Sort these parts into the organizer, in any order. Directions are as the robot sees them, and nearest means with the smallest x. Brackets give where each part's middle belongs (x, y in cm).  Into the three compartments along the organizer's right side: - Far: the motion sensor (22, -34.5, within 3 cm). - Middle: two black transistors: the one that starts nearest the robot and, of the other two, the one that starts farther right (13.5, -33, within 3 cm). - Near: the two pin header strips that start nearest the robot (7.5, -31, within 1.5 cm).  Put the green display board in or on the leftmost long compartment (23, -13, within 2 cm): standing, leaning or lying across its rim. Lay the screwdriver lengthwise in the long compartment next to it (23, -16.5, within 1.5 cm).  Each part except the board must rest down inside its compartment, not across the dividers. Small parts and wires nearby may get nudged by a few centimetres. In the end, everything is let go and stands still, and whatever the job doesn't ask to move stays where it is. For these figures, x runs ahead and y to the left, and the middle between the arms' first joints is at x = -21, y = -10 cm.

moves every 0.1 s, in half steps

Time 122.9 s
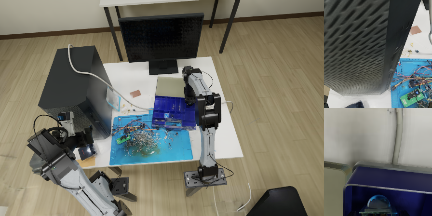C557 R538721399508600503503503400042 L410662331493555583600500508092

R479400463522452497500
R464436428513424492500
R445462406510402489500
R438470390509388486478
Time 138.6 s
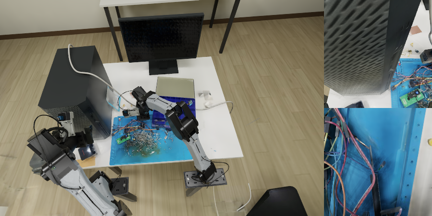C557 R459732378463593504479487597018 L410662331493555583600500508092

R495538496
R501530496
R506526494495500496500
R509524493496500494482
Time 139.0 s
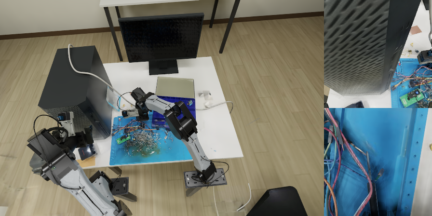C557 R457734378463593505479487597012 L410662331493555583600500508092

R509524493496500494482
R508520495496500494493
R508520495496500494494
R508520495495500496494
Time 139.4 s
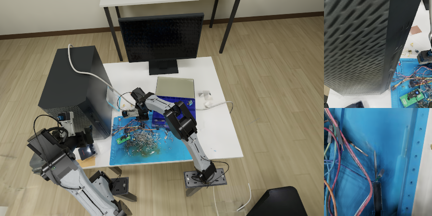C557 R457734378463593504479487597007 L410662331493555583600500508092

R508520495
R508520495
R509520493
R508520495
R508520495
R508520495
R508520495
R508520495
R508520495
R508508496501500485494
R506496500506500477494
R516484508512500468494
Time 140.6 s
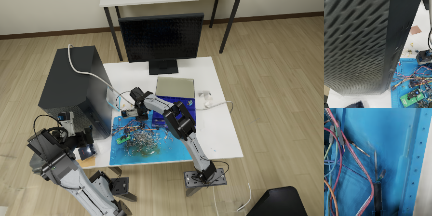C557 R458734378468595503478490597007 L410662331493555583600500508092

R527474514517500464494
R547468528520502463494
R564462540522502461494
R580450544524506458494
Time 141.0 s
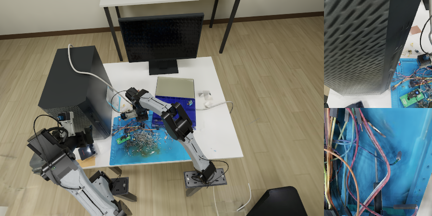C557 R463731376488599504475493597007 L410662331493555583600500508092

R578438549525508460494
R562404533516540480494
R549380518506568500494
R544376518505598517494
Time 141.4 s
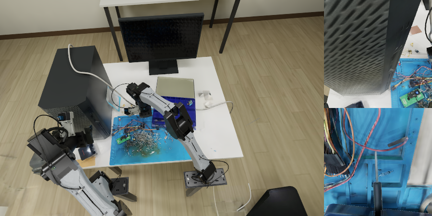C557 R473722377503600504493496600007 L410662331493555583600500508092

R546376527509616529494
R546394532511626534494
R549408530513630534494
R555436530514630533494
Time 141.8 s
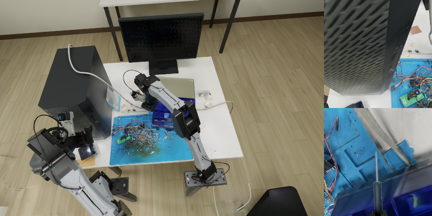C557 R480712382494599508552496585007 L410662331493555583600500508092

R558456534514630531494
R558464534520630528494
R559460532524632528494
R563460531528626523494
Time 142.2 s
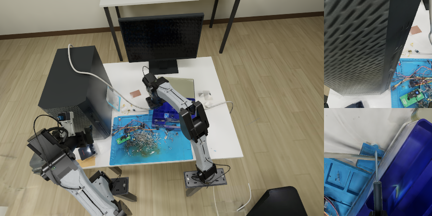C557 R485713387489598518589502545007 L410662331493555583600500508092

R573464535532622518494
R566480528524596509494
R556492520517570500494
R539504514510544495494
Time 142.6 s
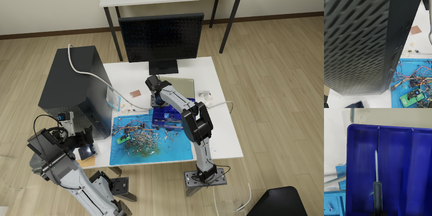C557 R492715390497596529600505496007 L410662331493555583600500508092

R529516513507526492494
R526536510500516489494
R526552505495510485494
R524550504495506485494
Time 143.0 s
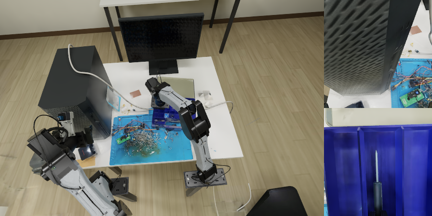C557 R494722391502596526599501489007 L410662331493555583600500508092

R518542504498504489494
R513522505501502492494
R514522503500502494494
R513522500498502493494
